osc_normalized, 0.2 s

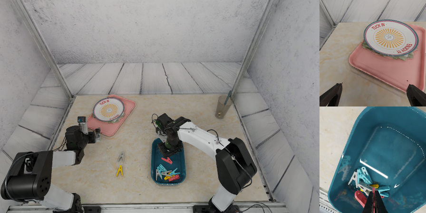R 236 -91 100, 1 18 -98, 48 -86 -15, 4. L 390 326 89, 89 5 -45, 4 -100 -2, 93. Camera -153 -57 875, 67 0 -74, -1 -100 0

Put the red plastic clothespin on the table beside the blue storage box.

[0.000, 0.000, 0.000, 0.000, 0.000, 0.000, 1.00, 0.000, 0.000, 0.000, 0.000, 0.000, 0.000, -1.00]
